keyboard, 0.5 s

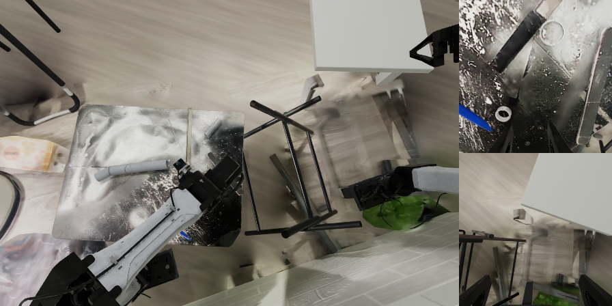R 448 429 340, -16 88 45, 95 1 32, 95. L -71 697 41, -9 99 8, 75 2 67, 38. Camera 749, 0 97 23, 100 0 0

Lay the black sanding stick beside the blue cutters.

L> d29 r1 w34 k2 e2 l2 z5
